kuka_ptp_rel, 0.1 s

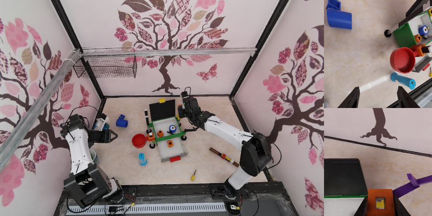R joints 34 96 75 -14 17 10, 434 -79 221, 82 18 -55, 24 -97 3, 36. L joints 30 76 70 -77 38 37, 252 335 205, 40 -46 -79, -24 -89 40, 54. Camera -125 60 888, 64 -1 -77, -3 -100 -1

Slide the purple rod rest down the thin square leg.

R: PTP_REL {A1 0.02, A2 0.01, A3 -0.49, A4 0.49, A5 0.05, A6 0.01}
R: GRIP(0.0)
L: GRIP(54.2)
